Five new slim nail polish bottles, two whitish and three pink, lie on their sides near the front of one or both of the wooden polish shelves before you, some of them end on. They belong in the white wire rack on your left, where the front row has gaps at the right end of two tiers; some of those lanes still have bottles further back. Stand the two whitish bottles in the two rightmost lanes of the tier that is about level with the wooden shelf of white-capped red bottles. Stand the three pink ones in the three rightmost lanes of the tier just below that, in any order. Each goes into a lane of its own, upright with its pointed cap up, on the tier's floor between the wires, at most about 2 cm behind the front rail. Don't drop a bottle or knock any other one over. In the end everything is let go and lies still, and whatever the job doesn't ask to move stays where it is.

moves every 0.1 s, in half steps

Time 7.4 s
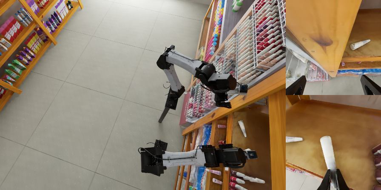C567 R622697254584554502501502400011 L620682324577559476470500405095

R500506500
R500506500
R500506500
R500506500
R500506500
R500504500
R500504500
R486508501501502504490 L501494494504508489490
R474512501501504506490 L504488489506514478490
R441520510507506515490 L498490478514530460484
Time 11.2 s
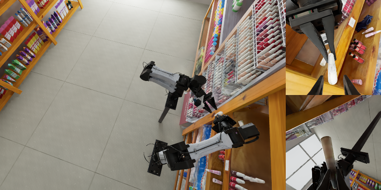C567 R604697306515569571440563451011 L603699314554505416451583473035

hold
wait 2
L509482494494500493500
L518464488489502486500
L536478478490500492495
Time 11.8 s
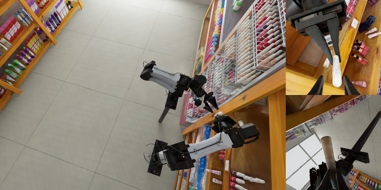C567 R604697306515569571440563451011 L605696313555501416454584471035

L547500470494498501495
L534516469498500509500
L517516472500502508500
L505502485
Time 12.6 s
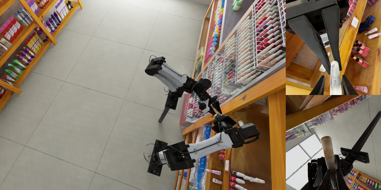C567 R604697306515569571440563451011 L610699308553504415451583473031

L504504497
L504504497
L502504500
hold
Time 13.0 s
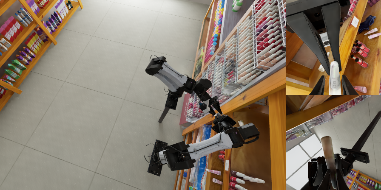C567 R604697306515569571440563451011 L610699307553504415449582472031

hold
hold
L500500500500500500470
L500500500500500500470
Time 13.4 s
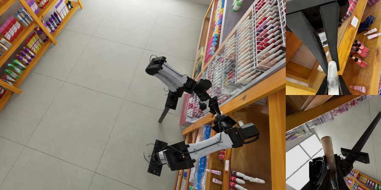C567 R605697306516569571440563451011 L610700307553505415448581472018

L500496500500500498483
L500496500500500498483
L500496500500500498483
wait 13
R498502498500500502514
R498502498500500502511
R498502498500500502509
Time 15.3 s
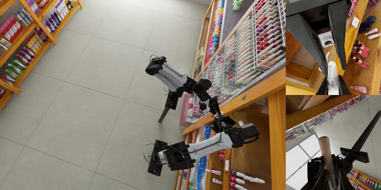C567 R604697306515570570439563451022 L610699307553504415449581472018

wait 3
R498498500
R494498499
R480490492500498502500 L494504499500504502490
R466480482501496504500 L490506500501508504490
R456472466500492500500 L491510516498508513490
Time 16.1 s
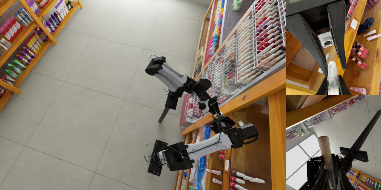C567 R602696305514570570439562451022 L609699307551503414449582473018

R450466453499490494500 L493514534494504522490
R459472441496480478505 L508514562484490540490
R469478439492470463505 L508518570473484557490
R488490443487456444507 L512522579462478573490
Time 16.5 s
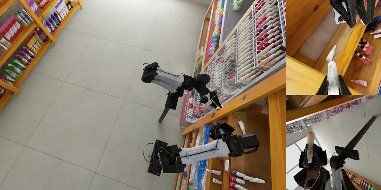C567 R597693295517571568448565445027 L612697319560501420446574460018

R502498451480448431500 L510522582454474583490
R512498459476440421507 L511520585448472588490
R517496462475438415505 L512512587446470586490
R523494461473438409507 L514502589445466581490
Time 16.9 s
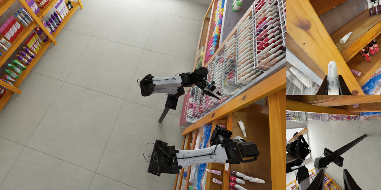C567 R597695287522572566485569429035 L617697336576507436439542432018

R527492460473438406500 L514500589444464579490
R529490461470438404506 L523504583448464568490
R531488463470436404500 L530504578454464556490
R532488465470436404507 L528510547467474537490
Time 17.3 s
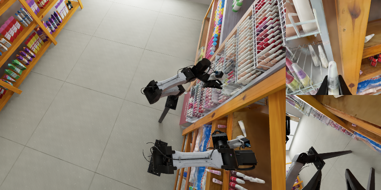C567 R600696280532570564531556423043 L621694350586517452450511414018

R532486465472436404505 L528510529476478521490
R528484468472436404506 L518514509484488513490
R527480470474436403500 L512516498489494508490
R534480475479444415500 L507520496492498510490
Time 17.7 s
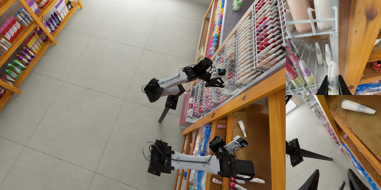C567 R603698273541565564567526430050 L624694352588518456455503411018

R545480479483454426500 L504524497494500509490
R565482489489468447500 L502518500494500509490
R581490498495480466500 L502518500493500507490
R598490509500488480500 L502518500493500507490
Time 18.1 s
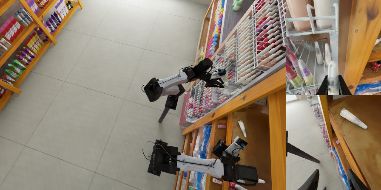C567 R611699269544562565578508439050 L624695352588518456455503411018

R607476515503492483500 L502518500493500507490
R610470521503494483500 L502516500495500507490
R611474522503496487500 L500510498
R600480519504498491500 L500504498
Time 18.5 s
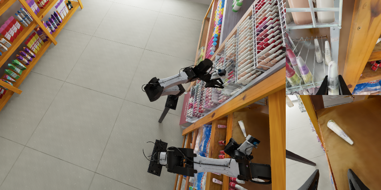C567 R626698272545560567581505441050 L624696351588520456455500411018

R591484516503498493500
R567484511503500493500
R551484510502500491500
R530486508501500494500
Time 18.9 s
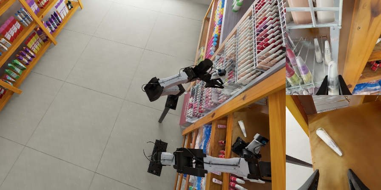C567 R634698273545559567581505442050 L624696351588520456455499411018

R526486507501500494500
R522486506501500494500
R519490504
R519490504
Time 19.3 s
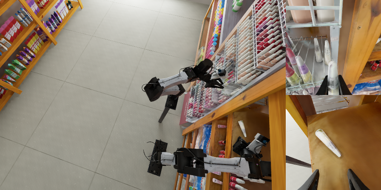C567 R635698273545559567581504442050 L624697351587520456455499411018

R517490505
R515492505
R511494504
R507494503
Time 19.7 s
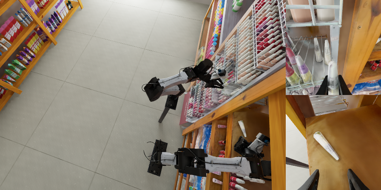C567 R637697273546559567581503441050 L624697351587520456455499411018

R504496501
hold
hold
hold
R509496506503500495500 L506494501501500496490
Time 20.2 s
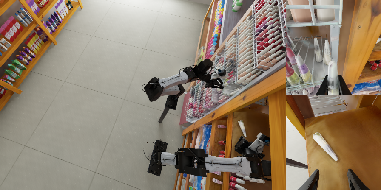C567 R637696273547558567581502441050 L624697351587520456455499411018

R519494513506500491500 L513488503502498491490
R530500527512502487500 L521488502503498487490
R533512540516500487500 L527492503502496487490
R526532546515498493500 L535490501502496487490
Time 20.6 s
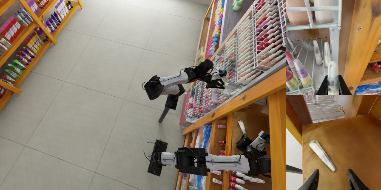C567 R642696277551552569581499441050 L626697351588518455455501411018

R519540543513498495500 L539484502499494486490
R512542528510498498500 L545480501499494484490
R503546516506498501500 L546480497499494484490
R497540507 L542486496499496486490
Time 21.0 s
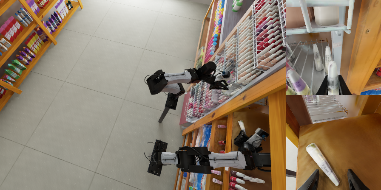C567 R644702282551549571581501442050 L632697349588515455455501411018

R493538504503498504500 L535490493498498490490
R491528504 L524492499498498492490
R490524502 L514492499499500494490
R490526502501500506460 L509492502500498492490
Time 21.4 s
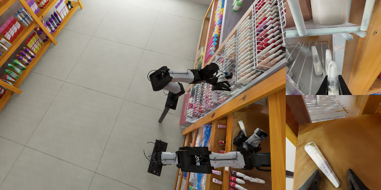C567 R644703282551548571581500442040 L636698348588514455454501411018

R490524502501500506460 L504494501500498492490
R490524500501500506469 L502510502501500496490
R491524498499500506489 L500526502502500502490
R491524496500502508500 L498530502503500505490
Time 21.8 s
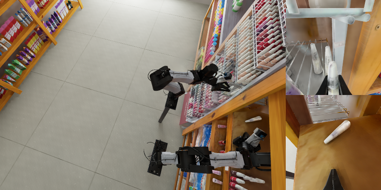C567 R644703283550547573582500443000 L636701348588515455454500411018

R491524496498502509500 L498526502504500507490
R500500500500500500500 L500500500500500500490
L500500500
hold
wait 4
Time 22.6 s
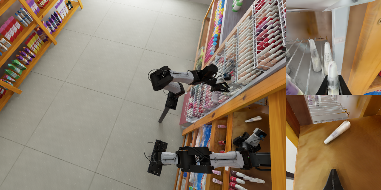C567 R644703283551546573582500443000 L635702348588516455454500411018

hold
hold
R500496500500502502514
R500488500501506504514
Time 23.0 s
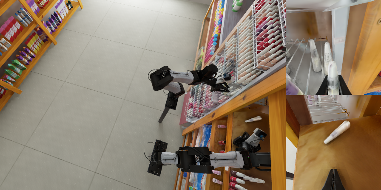C567 R644703283551546573582500443008 L635702348588516455454500411018

R511472502500524502518 L500504502
R520456506502540500508 L501506504
R521452512502566498512 L500506502
R525450513505588493509 L500508500
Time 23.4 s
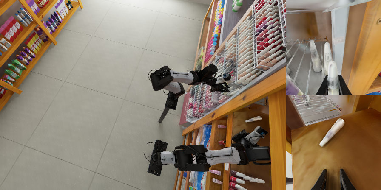C567 R644703285561551560569503428026 L635702348588515455454500411018

R517450523504594491508 L500508500
R514452530504592491500 L500508500
R513452532506572489500 L500508500
R512450530507554484500 L500508500
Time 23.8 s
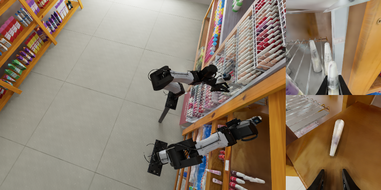C567 R642704295576555535541502409032 L636702348588515455454501411018

R513448514507532484500 L498508500
R513448505509518482500 L498506500
R516448501509508482500 L498508500
R515448503509504482500 L498506500
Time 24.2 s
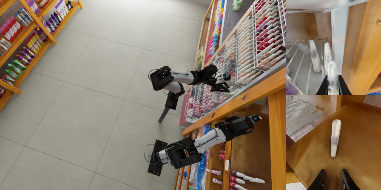C567 R642703296579555527532501405032 L636702348588514455454501411018

R513448505509502482500 L498506500
R514448507509502482500 L498506500
R514448507509500482500 L500506500
R514448509509500482500 L500506500
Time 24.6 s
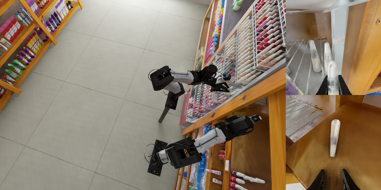C567 R643703295579555526531501405032 L635702348588514454454501411018

R514448507509500484500 L500506500
R512452508507500484500 L500506500
R509456506505500487500 L500506500
R507462505504500489500 L500506500
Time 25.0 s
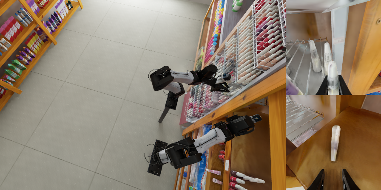C567 R644700296582551527531502405032 L635702348588514454454501411018

R504470501502500491500 L500506500
R502482500 L500506500
L500506500
R500506498 L500506500
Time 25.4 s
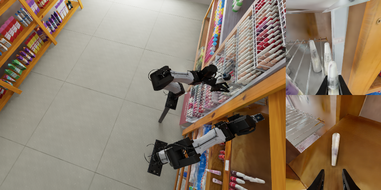C567 R644696297584547528531502405032 L635702348588514454454501411018

R500508498 L500506500
R500508498 L500506500
R500508498 L500506500
R500508500 L500506500
R500508500 L500506500
R500508498 L500506500
R500508500 L500506500
R500508500 L500504500
R500508500
R506508501
R515510501500502502500
R532516506500506500500
R549528509500508502500
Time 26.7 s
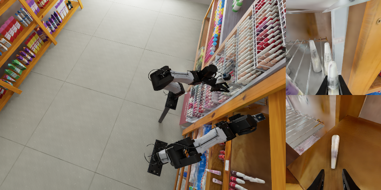C567 R647696297584547527530502405032 L635702348588515454454501411018

R551536512500506500500
R547534513502506500500
R531530510504504497500
R520526508505502497500
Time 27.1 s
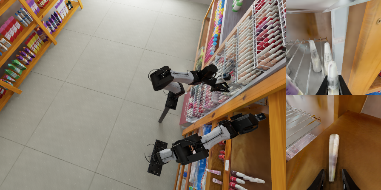C567 R652702298584549525528501404032 L635702348588515454454501411018

R511522506
R505530503502502500500
R500536502
R500538500501502506500
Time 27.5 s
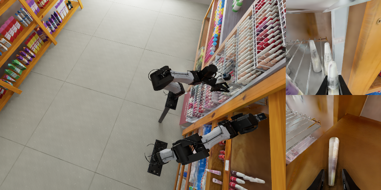C567 R653702298585546525528501404032 L635702348588515454454501411018

R500536502501500506468
R500534502501500506468
R498534502501500506488
R498534502501500506491
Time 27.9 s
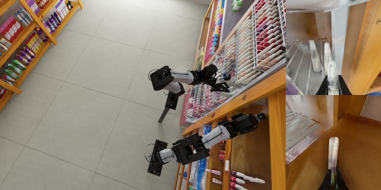C567 R654702299585546525528501404010 L635702348588515454454501411018

R498532502501500506491
R496532501500500508491
R494532499498500509491
R492530500498500509491
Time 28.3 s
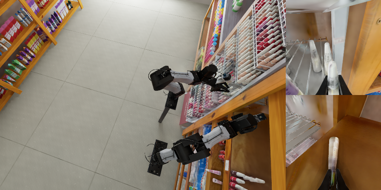C567 R654702299586544525527502404010 L636702348588515454454501411018

R491530498496500511491
R491530498496500511491
R487528497495500513491
R483524495495500515491
R478508494495500515491
R474490493495500513491
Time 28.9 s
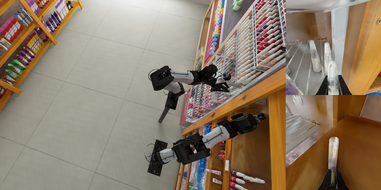C567 R654702299586544525527503404010 L636702348588515454454501411018

R474476493494500511491
R474464493497498507491
R478466494
R483470495
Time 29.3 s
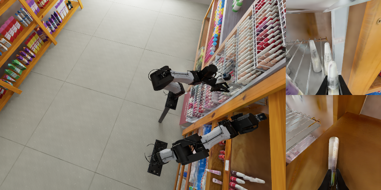C567 R652702298584548525527502404010 L636702348588515454454501411018

R487470497
R489470496
R489470496
R489470496
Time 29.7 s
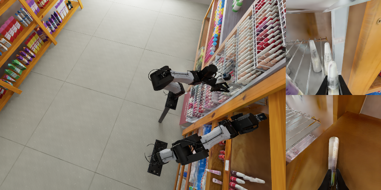C567 R652701298584549524527502404010 L636702348588515454454501411018

R491472496
R496474499
R502474500501500494491
R507476503502500491491
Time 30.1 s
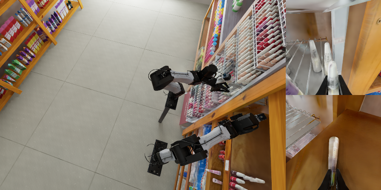C567 R650701297582551524527502404010 L636702348588515454454501411018

R507476503502500491491
R507476503502500491491
R507476503502500491491
R507476503502500491491
R507478503502500491491
R507478503502500491491
R507478505502500491491
R505478505502500491491
R507478505502500491491
